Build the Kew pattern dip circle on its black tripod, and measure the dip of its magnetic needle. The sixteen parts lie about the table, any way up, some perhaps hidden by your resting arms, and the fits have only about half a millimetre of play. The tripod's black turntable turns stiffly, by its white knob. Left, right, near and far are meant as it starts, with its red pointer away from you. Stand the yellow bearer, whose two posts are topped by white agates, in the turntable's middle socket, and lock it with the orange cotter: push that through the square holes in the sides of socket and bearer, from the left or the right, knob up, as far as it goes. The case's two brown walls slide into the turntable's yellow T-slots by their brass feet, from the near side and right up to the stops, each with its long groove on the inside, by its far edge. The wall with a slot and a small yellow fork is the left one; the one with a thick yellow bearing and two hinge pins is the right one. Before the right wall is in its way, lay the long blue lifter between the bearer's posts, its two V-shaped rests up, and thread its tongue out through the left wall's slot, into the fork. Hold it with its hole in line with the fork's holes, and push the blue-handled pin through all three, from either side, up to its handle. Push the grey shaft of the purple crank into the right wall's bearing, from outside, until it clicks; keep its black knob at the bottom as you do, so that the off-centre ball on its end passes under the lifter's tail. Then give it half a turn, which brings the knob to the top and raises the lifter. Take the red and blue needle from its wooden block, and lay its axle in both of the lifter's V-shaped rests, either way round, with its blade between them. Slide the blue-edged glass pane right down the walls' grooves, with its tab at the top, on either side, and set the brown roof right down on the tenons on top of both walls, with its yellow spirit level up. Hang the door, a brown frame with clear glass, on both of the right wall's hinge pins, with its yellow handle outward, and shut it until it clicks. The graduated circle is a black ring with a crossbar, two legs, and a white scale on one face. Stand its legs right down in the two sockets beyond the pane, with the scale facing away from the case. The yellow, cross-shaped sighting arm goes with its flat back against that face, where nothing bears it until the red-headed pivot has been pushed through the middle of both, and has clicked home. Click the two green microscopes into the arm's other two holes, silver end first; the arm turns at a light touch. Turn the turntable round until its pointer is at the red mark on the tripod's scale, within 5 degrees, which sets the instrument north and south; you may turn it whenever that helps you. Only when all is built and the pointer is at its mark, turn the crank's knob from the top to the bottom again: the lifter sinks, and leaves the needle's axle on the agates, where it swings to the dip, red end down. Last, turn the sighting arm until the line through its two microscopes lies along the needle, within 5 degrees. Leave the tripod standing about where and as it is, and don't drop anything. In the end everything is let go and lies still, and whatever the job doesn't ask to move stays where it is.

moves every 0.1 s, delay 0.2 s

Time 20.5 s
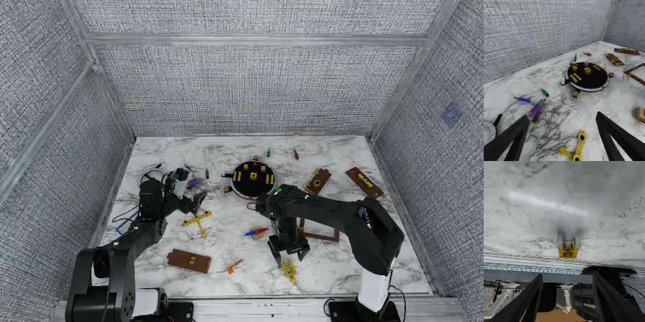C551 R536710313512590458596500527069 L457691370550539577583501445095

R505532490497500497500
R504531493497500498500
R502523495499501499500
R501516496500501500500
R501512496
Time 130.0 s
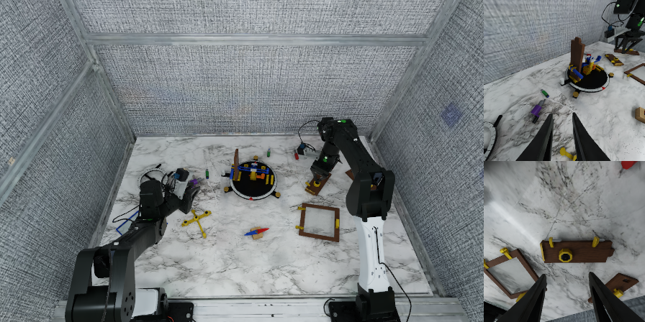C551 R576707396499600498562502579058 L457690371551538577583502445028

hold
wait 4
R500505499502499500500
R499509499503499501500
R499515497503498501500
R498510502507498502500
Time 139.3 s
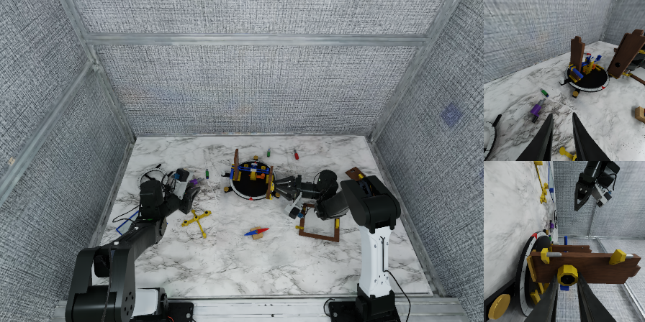C551 R525698380402501519499400498025 L457691370551539577583501444028

R496499488498496500490
R498499492499497500490
R499500495
R500501497
R500500498
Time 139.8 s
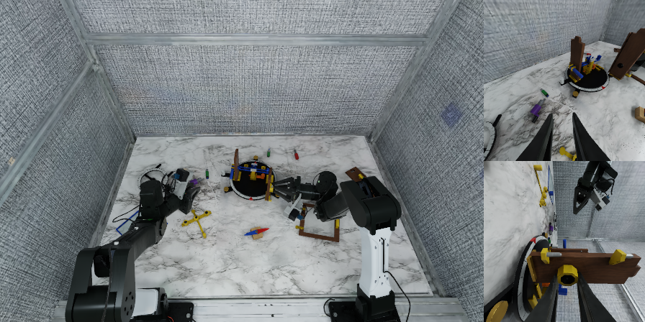C551 R524697377401501517499400498025 L457691370551539577583501444028

hold
hold
hold
hold
R503502507501500501490
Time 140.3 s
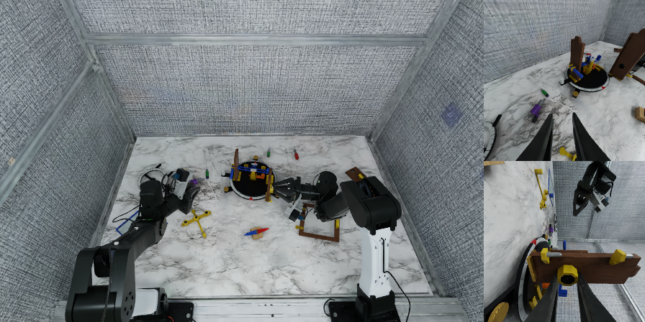C551 R524697377401501516499400498025 L457691370551539577583501444028

R506503514503500501490
R507505518504500501490
R507511520502500501490
R507517518499500501490
R506518515
R503516511
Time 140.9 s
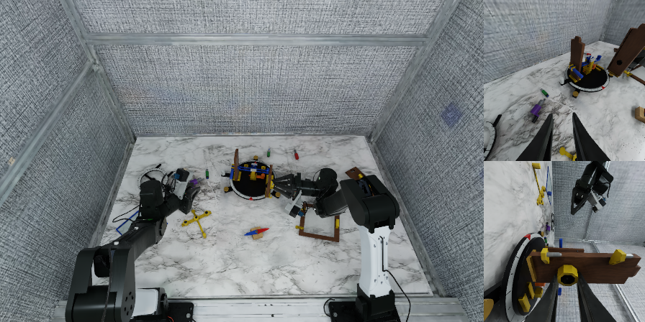C551 R524695380401499514500400494025 L457691370551539577583502444028

R502513508497501500490
R502512507497501500490
R502512507497501500490
R503512508497501500490
R503513508497502500490
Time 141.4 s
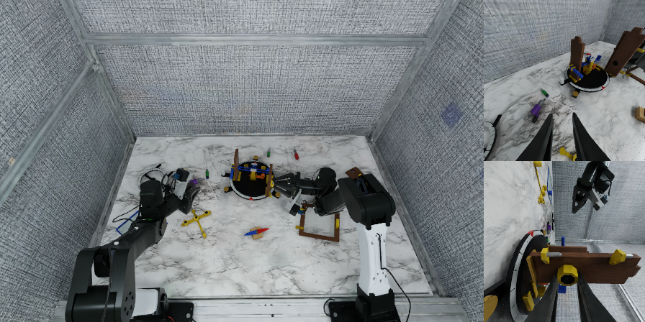C551 R524697382401498513501400495025 L457691370551539577583502444028

R503513507498502499490
R503513507
R503513508
R504513509
R504512508
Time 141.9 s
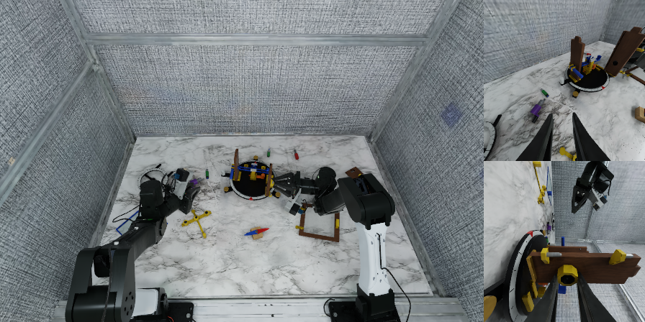C551 R524697382401498512501400495025 L457691370551539577583502444028

R503509505
R502505504
R502505503
R502504503
R502504503
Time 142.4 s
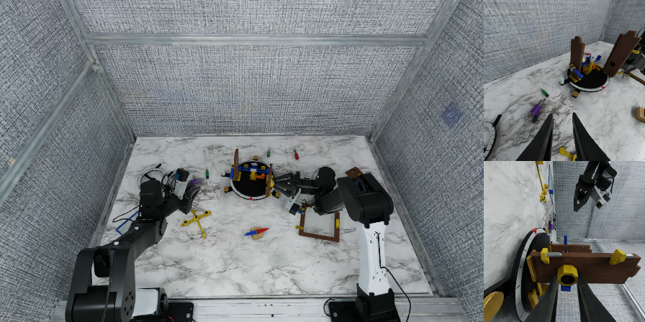C551 R525699384401499513501400496025 L457691370551539577583502444028

R501502502
hold
hold
hold
hold
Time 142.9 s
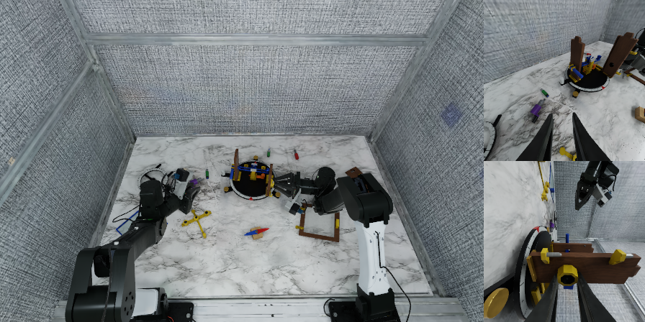C551 R525700384401499514500400497025 L457691370551539577583502444028

R501500500499499501490
R502501501
R502500501
R501499500
R500499499
R500499499
R500499499
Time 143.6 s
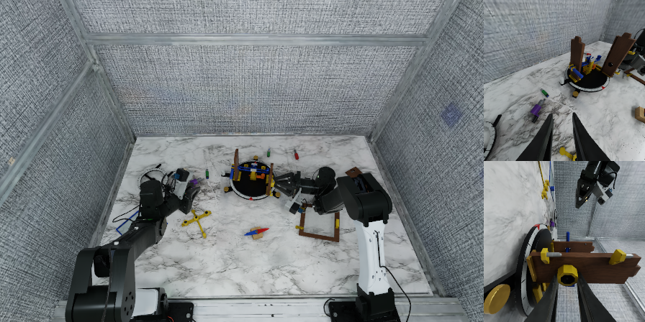C551 R526700385401499515501400497025 L457691370551539577583502444028

R500499499
hold
hold
hold
hold
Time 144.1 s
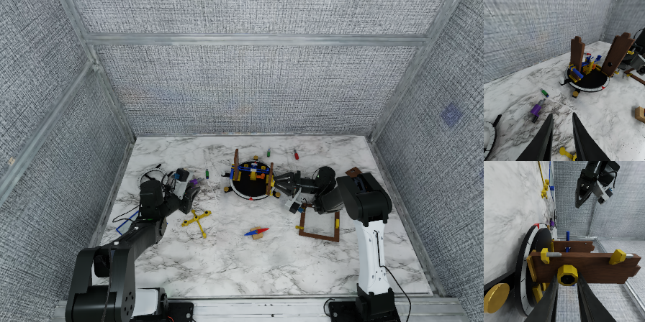C551 R526700386401499515501400497025 L457691370551539577583502444028

hold
hold
hold
hold
hold
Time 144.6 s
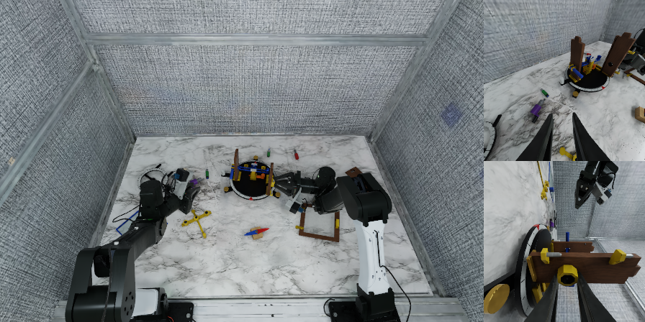C551 R526700385401498514501400498025 L457691370551539577583502444028

R500501501
R500501502
R500501502
R500501502
R500501502
R499501502
R500501503
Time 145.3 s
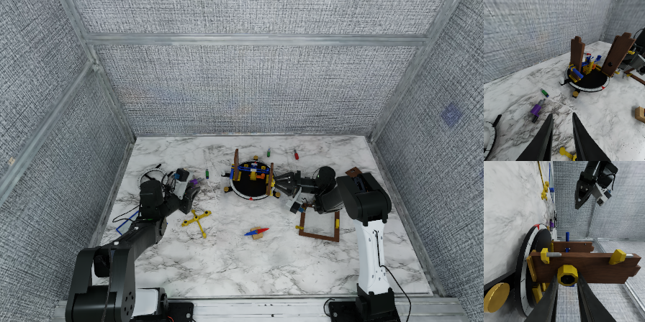C551 R526700386401498513501400497025 L457691370551539577583502444028

R500501503
R500501503
R499501502
R500502502
R500502503
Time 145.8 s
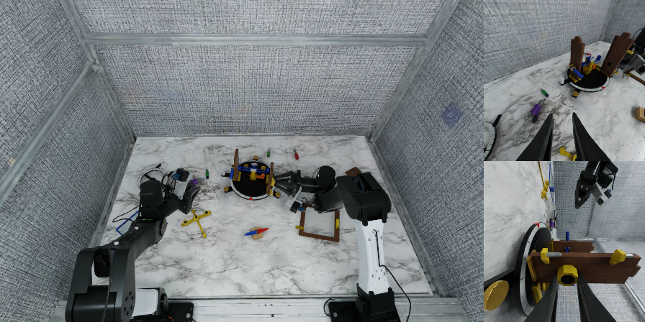C551 R526700386401498513501400497025 L457691370551539577583502444028

R500502503
R499501503
R499501502
R500501503
R500502503
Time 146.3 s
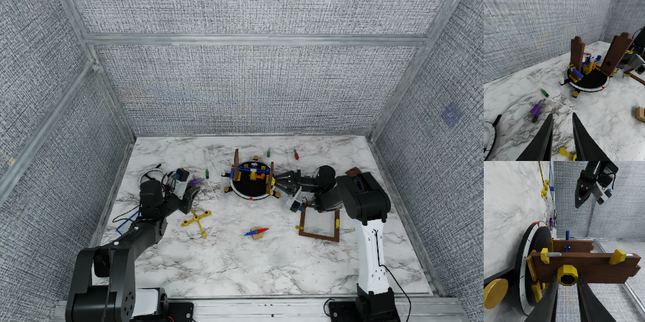C551 R526700387401498513501400496025 L457691370551539577583502444028

R499502503
R499502503
R500502502
R499502503
R499502502
R500502503
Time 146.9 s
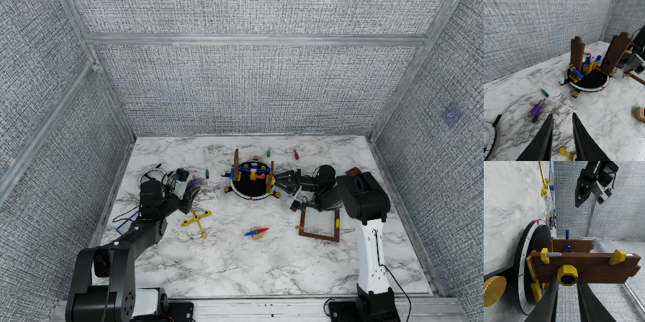C551 R526700388401498513502400496025 L457691370551539577583502444028

R500502504
R500502506
R500502508
R500501509
R501501510
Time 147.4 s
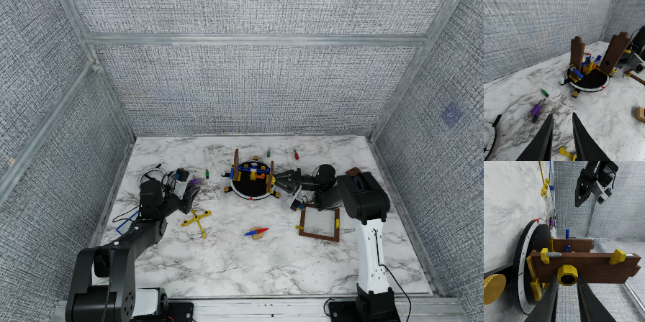C551 R526700389401498512502400496025 L457691370551539577583502444028

R500501508
R500502508
R500501509
R500501509
R500501510
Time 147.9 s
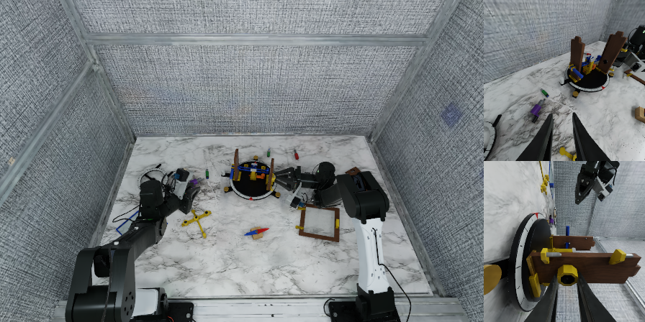C551 R527700391401498512502400496025 L457691370551539577583502444028

R500501510
R500501510
R500501509
R500501508
R500501507
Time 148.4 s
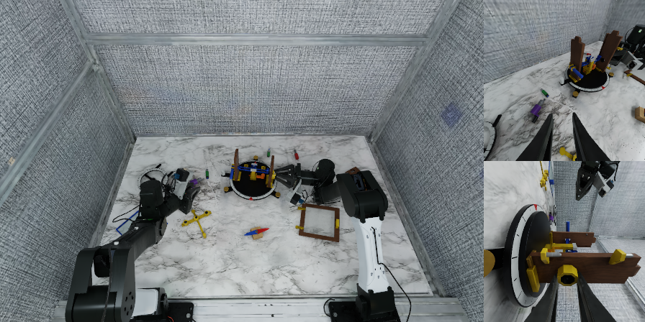C551 R527700395401498512502400496025 L457691370551539577583502444028

R500501506
R500501506
R500501506
R500501505
R499501503
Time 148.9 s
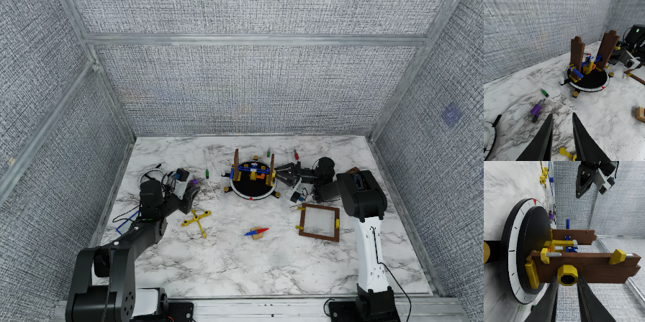C551 R527700397401498512502400496025 L457691370551539577583502444028

R499501502
R499501502
R499501502
hold
hold
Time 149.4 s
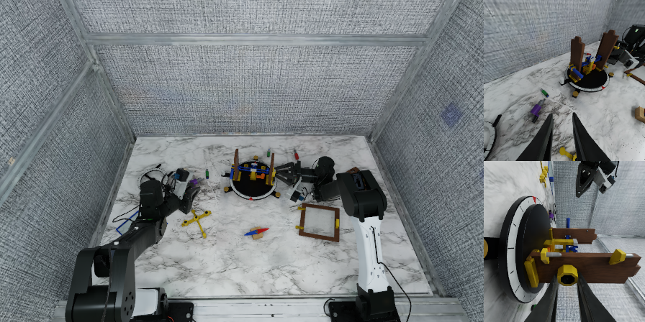C551 R527700397401498512501400497025 L457691370551539577583502444028

hold
hold
R494501500 L501509506493500504500
R488500498499499500490 L502517512487501508500
R496499505501503500490 L498526518481502515522
R503497512502506500490 L494534518476503520522
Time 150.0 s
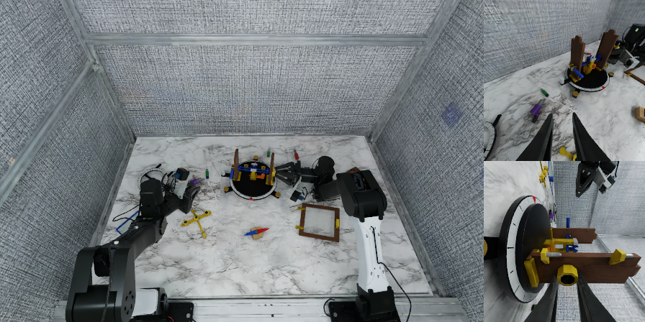C551 R527700398401498513501400497025 L457691372551541576583501444028

R505495515503508500490 L490542520469506528512
R506493517505509500490 L487547521463510533500
R506493518505510500490 L488545521462514535500
R506492519506511500490 L488543515463517534500
R504494515504509500490 L489541501465517529500
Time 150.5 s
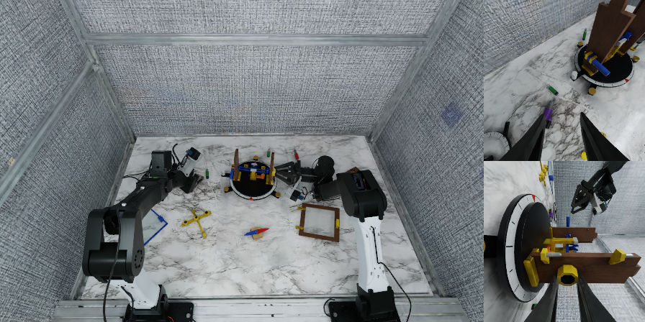C551 R527700398401498513501400498025 L455696389541569559578507438050

R502496511503506500490 L489537492468517525500
R500498505501503500490 L490532483471515521500
R499501499499500500490 L491527481474514518500
R499501500499500500520 L492523480477512515500
R500501500499501500520 L493520480480511512500
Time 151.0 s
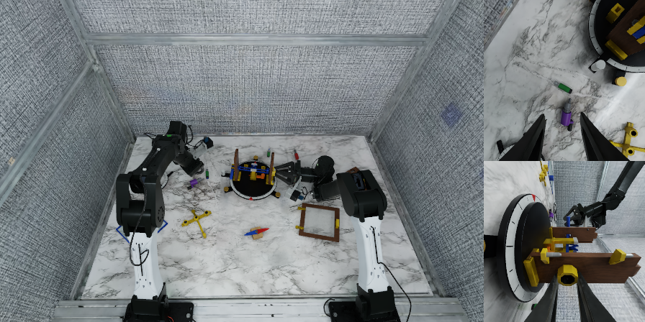C551 R527700398401498513501400498025 L453704401524592530563509423050

R505497497501500500516 L492519480482509510500
R510493491503499500500 L493517481484508508500
R516493489503498500500 L493512485488506506500
R522493487503497500500 L493508488491504505500
R530489493495502501500 L495507488492503504500
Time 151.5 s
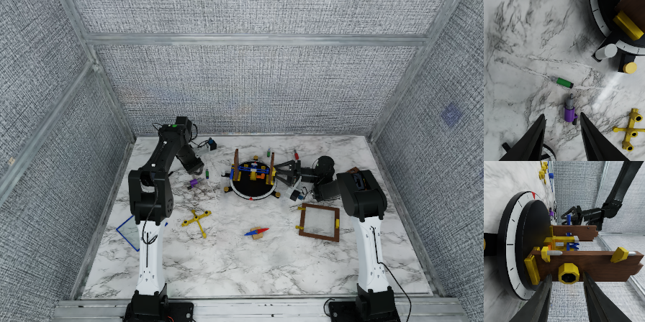C551 R528701398401499515501400499043 L451707402516598515554504416050

R535487497486507502500 L496507488493502503500
R533480494473513505500 L496510488493501503500
R530472492463518507500 L496511487492501502500
R526469487456521510500 L497511487493501502500
R525470485453524512500 L497511488493501502500
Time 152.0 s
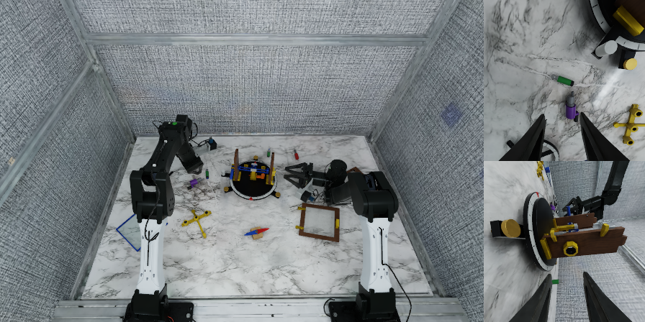C551 R541702398403501526504401517043 L450706403515598514552504414050

R527477483451526514500 L498509490494501502500
R529485481450528516500 L498508492495500501500
R531491478450530518500 L499505495497500501500
R532494475450531519500
R530496473455530519500 L500497500
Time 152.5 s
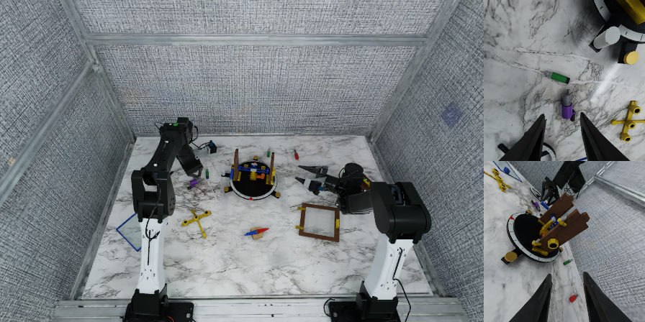C551 R550692391415511552528426561043 L449709400513599508551500414050

R529498472459529519500 L500497501
R525502472465526518500 L500497501
R521506473470523516500 L500497501
R517506477475519514500 L500498501
R514505479480517512500 L501498501
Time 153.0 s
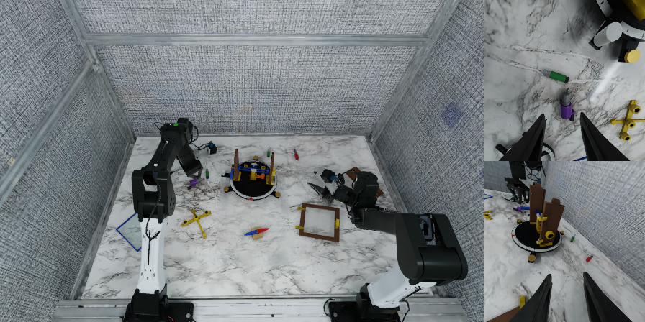C551 R561689382435527571564469571043 L449709400513599507551500414050

R512503483484514510500 L500497501
R510503483487512509500 L500498501
R508501486491509508500 L500498501
R506500487493507507500 L500498501
R503496493496504506500 L500498501
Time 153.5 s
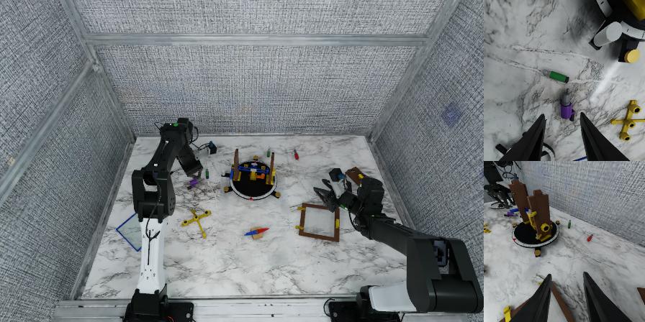C551 R567691375447538576580493559043 L449709400513599507551500414050

R501491497499502506500 L500498501
R499491499500500504500 L500498501
R499489499502500503500 L500498500
R499488499503499503500 L501498500
R499486500504499502500 L500498500
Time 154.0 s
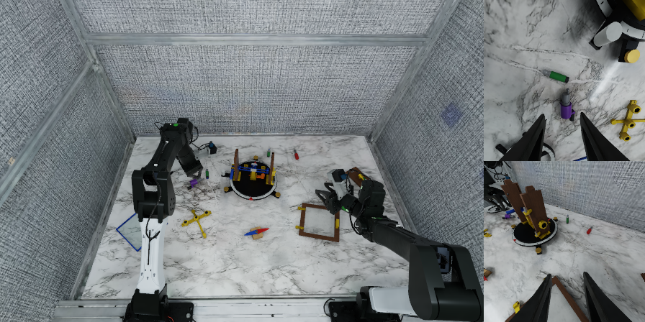C551 R568692374449541576583500556043 L449709400513599507551500414050

R498486500505499502500
R498486500505498502500
R498487501505498502500
R498490501504498502500
R498493501503498501500
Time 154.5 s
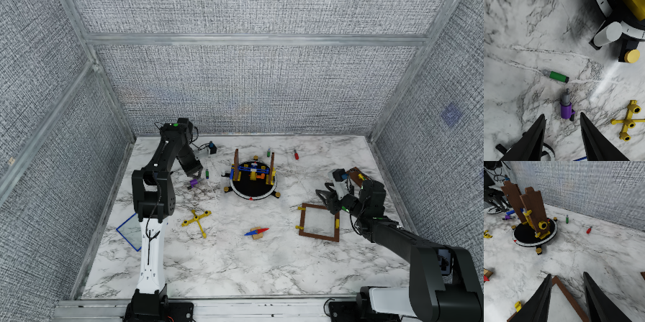C551 R568691374449540576583501555043 L449709400513599507551500414050

R498495500
R499496500
R499498501
hold
hold
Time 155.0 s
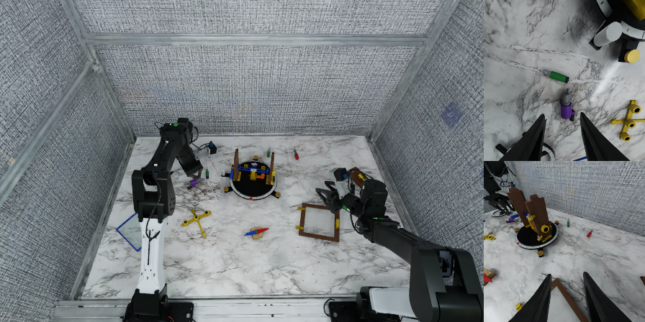C551 R567689374447537576582500557043 L449709400513599507551500414050

hold
hold
hold
hold
hold
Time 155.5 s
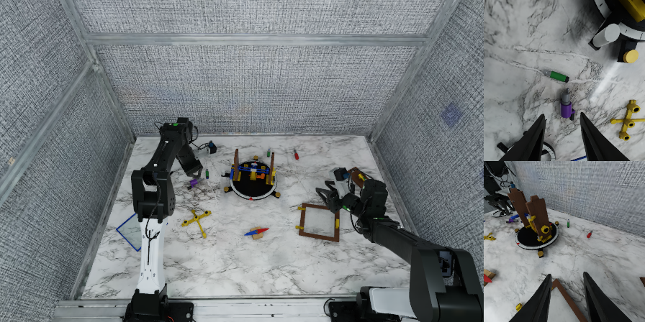C551 R567689374447537577582500557043 L449708400513599507551500414050

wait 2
R500502500
R501502500 L503504500501499500500
R501502500 L506508500503499501500
R501502500 L507516500503499501500
L508519504504499501500
L507528507502499501500
L504536507500498501500
L502527508501499501500
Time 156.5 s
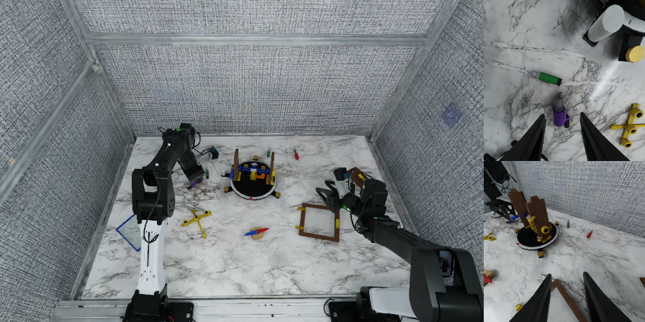C551 R567689374447537577582500557043 L451714397512599506550499414050

L502522507
L502520505
L502519504
L501520503
L501519503
